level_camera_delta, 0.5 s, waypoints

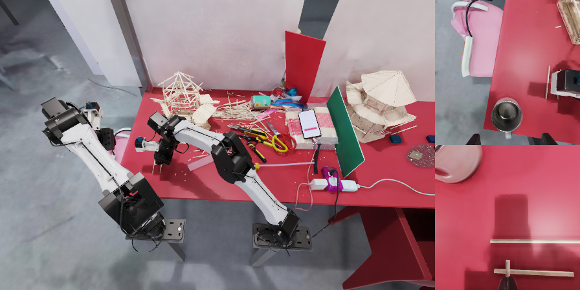R -241 802 463, -46 87 -16, 2 19 98, 2. L -370 609 426, -6 88 48, 99 1 12, 49. Camera 849, 0 82 57, 100 0 0

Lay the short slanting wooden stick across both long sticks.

R484514500501499499498 L500500500500500500501
